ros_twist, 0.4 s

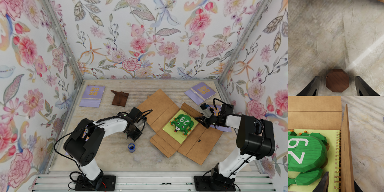R 371 -293 50, 53 61 -59, 74 -67 -2, 26. L 267 116 18, 18 -17 -97, -71 -70 -1, 57. Camera -136 65 878, 64 -1 -77, 0 -100 1

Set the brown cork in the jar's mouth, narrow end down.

right_twist: {linear: {x: 0.000, y: 0.000, z: 0.000}, angular: {x: 0.00, y: 0.00, z: 0.00}}
right_gripper: {position: 0.026}
left_twist: {linear: {x: -0.001, y: 0.001, z: -0.002}, angular: {x: 0.01, y: 0.01, z: 0.01}}
left_gripper: {position: 0.046}
